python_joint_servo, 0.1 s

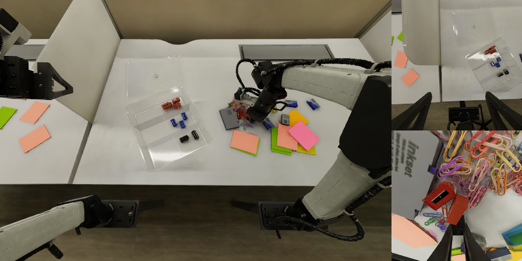R joints 12 117 81 -57 0 -34, 352 -231 14, -5 0 -100, 72 -69 -3, 18. L joints 12 77 97 -84 7 12, 275 348 296, 46 -2 -89, -3 -100 1, 94. Camera 57 5 554, 41 1 -91, 1 -100 -1
right.servo_j([0.217, 2.036, 1.412, -0.995, -0.008, -0.593])
right.gripper.move(0.018)
left.servo_j([0.206, 1.344, 1.695, -1.460, 0.118, 0.204])
left.gripper.move(0.094)

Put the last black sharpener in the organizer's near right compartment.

right.servo_j([0.219, 1.979, 1.404, -1.002, -0.007, -0.582])
right.gripper.move(0.005)
